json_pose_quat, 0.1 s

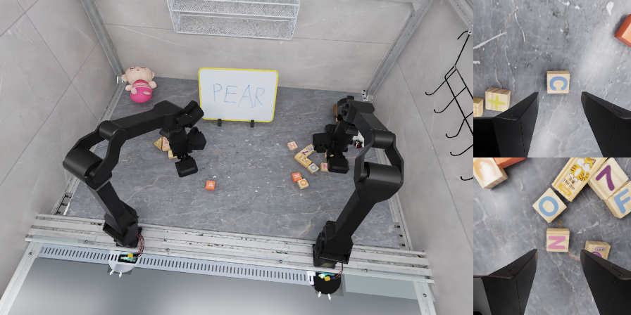R 322 -338 61, -3 0 -100, 100 -4 -3, 43. L 256 176 60, -3 1 -100, -89 -46 2, 43. Camera -184 -38 819, 53 3 -84, 9 -100 2
{"right": {"position": [0.322, -0.338, 0.061], "rotation": [0.010, -0.720, -0.694, 0.011], "gripper": 0.043}, "left": {"position": [0.256, 0.176, 0.060], "rotation": [0.004, 0.854, -0.519, -0.017], "gripper": 0.043}}

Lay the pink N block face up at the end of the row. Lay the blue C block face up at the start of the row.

{"right": {"rotation": [0.010, -0.720, -0.694, 0.012], "gripper": 0.044}, "left": {"position": [0.257, 0.177, 0.060], "rotation": [0.000, 0.847, -0.532, -0.019], "gripper": 0.044}}
